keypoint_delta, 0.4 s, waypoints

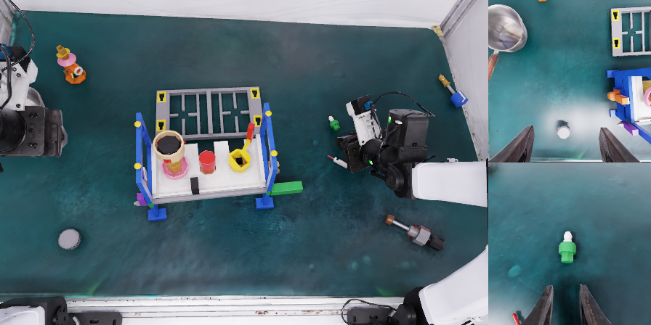R 267 703 411, -28 67 69, 93 0 38, 28. L -294 502 283, 0 91 40, 100 -1 1, 61. Camera 724, 4 90 44, 100 -5 0

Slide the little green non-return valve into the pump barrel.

R494501516506495507498494503 L500500500495500500504500500
